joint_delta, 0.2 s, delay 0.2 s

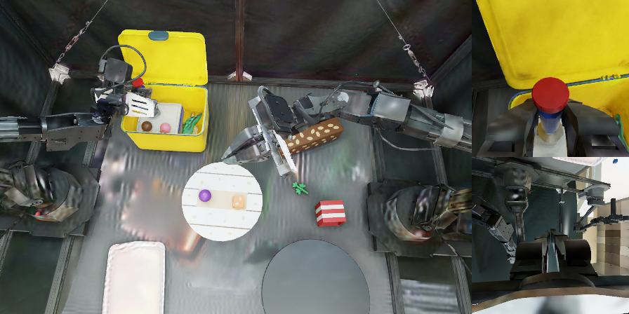R joints -21 -11 18 67 44 -80, 26 3 329, -37 85 -37, -91 -41 -1, 0. L joints 29 -16 53 -100 -42 69, 278 247 159, 82 -17 -54, -19 -98 2, 22. Camera -189 -24 871, 37 2 -93, 6 -100 0

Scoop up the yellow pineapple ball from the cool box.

R497486516501503495501 L500481487464492545485
